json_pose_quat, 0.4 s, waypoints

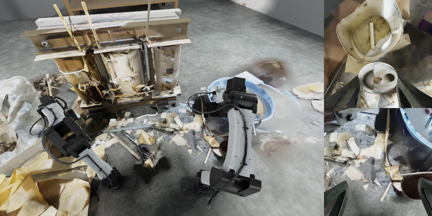R 278 -267 309, 49 2 -87, 3 -100 0, 98. L 304 563 139, 29 22 -93, 66 -75 3, 50. Camera -126 -25 829, 63 3 -78, 4 -100 -1
{"right": {"position": [0.278, -0.267, 0.309], "rotation": [0.005, -0.967, -0.016, -0.256], "gripper": 0.098}, "left": {"position": [0.304, 0.563, 0.139], "rotation": [0.049, -0.918, -0.351, -0.178], "gripper": 0.050}}

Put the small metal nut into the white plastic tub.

{"right": {"position": [0.278, -0.267, 0.310]}, "left": {"position": [0.352, 0.622, 0.139], "rotation": [0.083, -0.882, -0.416, -0.207], "gripper": 0.008}}
